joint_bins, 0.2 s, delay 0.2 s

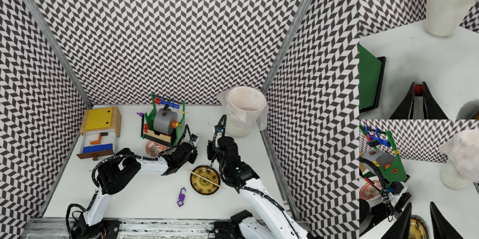R joints 23 55 41 -14 11 5, 318 -208 212, 86 15 -50, 17 -98 1, 35. L joints -54 127 74 22 -17 -9, 380 -132 48, 71 -49 -50, -57 -82 -1, 15. Camera -103 -68 887, 63 2 -78, 1 -100 -1

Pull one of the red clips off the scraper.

128 128 128 128 128 128 96 128 128 128 128 128 128 0
